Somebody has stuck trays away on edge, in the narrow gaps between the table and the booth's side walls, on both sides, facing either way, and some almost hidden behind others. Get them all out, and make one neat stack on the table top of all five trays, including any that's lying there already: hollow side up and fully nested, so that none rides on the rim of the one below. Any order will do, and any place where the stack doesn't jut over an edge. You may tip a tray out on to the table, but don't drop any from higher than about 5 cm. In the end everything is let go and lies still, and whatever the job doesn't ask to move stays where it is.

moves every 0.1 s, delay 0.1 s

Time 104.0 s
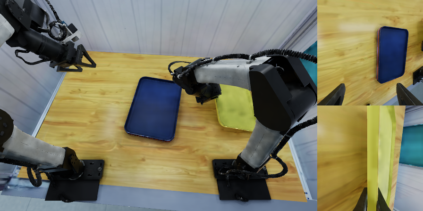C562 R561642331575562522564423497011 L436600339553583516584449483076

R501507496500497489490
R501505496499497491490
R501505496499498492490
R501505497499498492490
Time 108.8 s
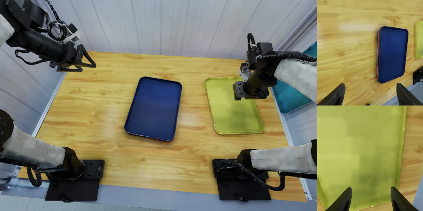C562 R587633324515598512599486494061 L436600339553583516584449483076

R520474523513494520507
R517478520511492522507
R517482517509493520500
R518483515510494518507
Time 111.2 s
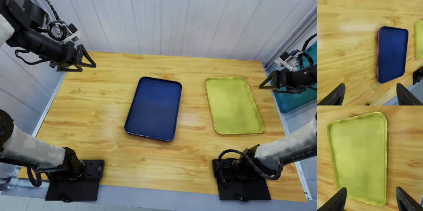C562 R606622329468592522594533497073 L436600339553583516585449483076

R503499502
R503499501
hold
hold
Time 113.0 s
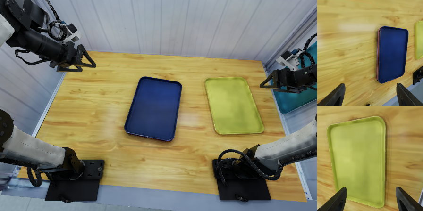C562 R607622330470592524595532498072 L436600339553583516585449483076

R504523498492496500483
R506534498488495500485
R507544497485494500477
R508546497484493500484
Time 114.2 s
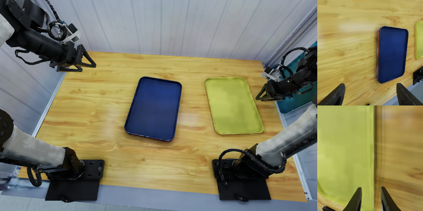C562 R610641328469595502595531500029 L436600339553583516585449483076

R496517500496498500500
R494519498495498501500
R493521496494498501500
R493521496494498501500
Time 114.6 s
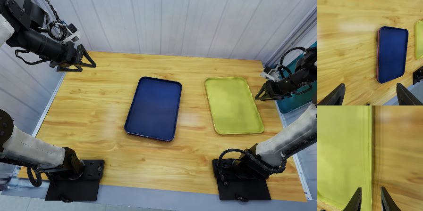C562 R610643329470595503595530501029 L436600339553583516585449483076

R493521496494498502500
R493520496494499502500
R493518496494499502500
R493515496494499502500
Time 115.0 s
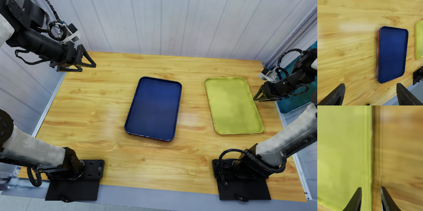C562 R610646329470595503595530501029 L436600339553583516585449483076

R494514496494499502500
R494513496494499502500
R494513495494499502500
R494513495494499502500
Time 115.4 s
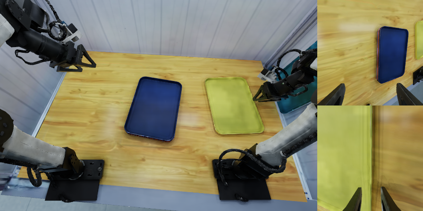C562 R610646329469595502595531502029 L436600339553583516585449483076

R495511496495499501500
R497506496496500500500
R499502497
hold
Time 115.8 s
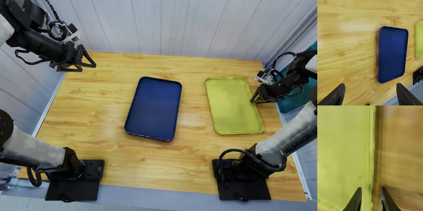C562 R608649328469595498595531502029 L436600339553583516585449483076

hold
hold
hold
R499500499500500501472
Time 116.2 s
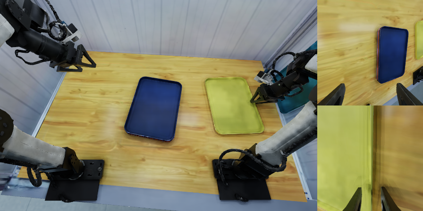C562 R609649328469595498595531501029 L436600339553583516585449483076

R499500499500500501472
R499500499500500501491
hold
hold
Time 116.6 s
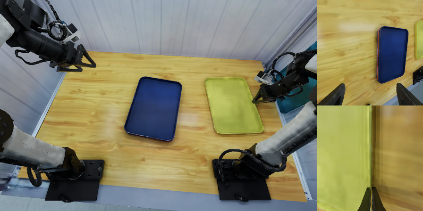C562 R609649328469595498595531501003 L436600339553583516585449483076

hold
R499492500
R499485500
R499471500
R499457500
R493449500
R487446499
R471452495502502500498
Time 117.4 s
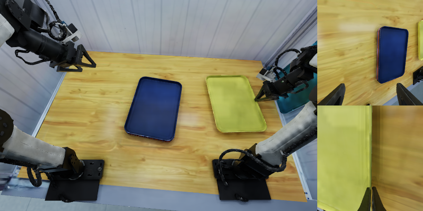C562 R608642328468595496595532500003 L436600339553583516585449483076

R460458495502503500498
R461467495502504500498
R457477492501505502498
R456482493502507503498
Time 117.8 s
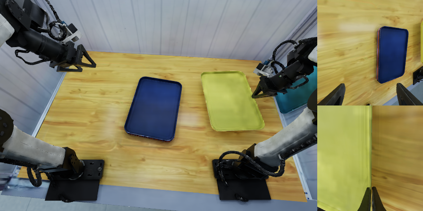C562 R597635327470595495595530500004 L436600339553583516585449483076

R452484494503507503498
R464483502506506502498
R466483507508507502498
R464484508508508502498
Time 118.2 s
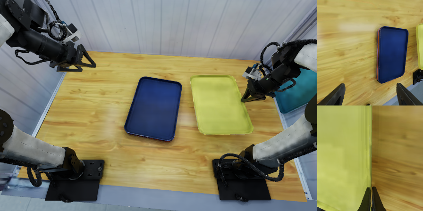C562 R585634323469595492595531496004 L436600339553583516585449483076

R456485505508507502498
R464484507508506503498
R464484508509507503498
R463485508509508503498
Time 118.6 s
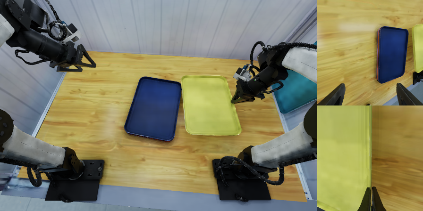C562 R574633321470595492595530492004 L436600339553583516585449483076

R455486506509508503498
R463485508509506504498
R464484510509507504498
R461485510509508505498
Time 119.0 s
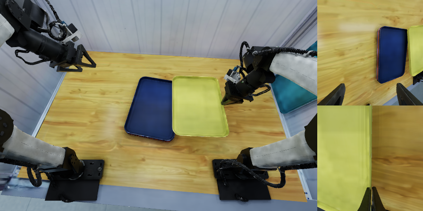C562 R562633319470595493595529489004 L436600339553583516585449483076

R453485508509508505498
R463484508509506505498
R463484510509507505498
R460484511509508505498
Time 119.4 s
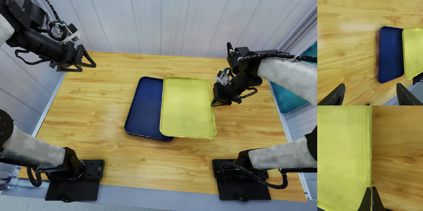C562 R551633317471596494595528486004 L436600339553583516585449483076

R452484509509508506498
R462484510509506505498
R464483511510508505498
R460483512510508505498
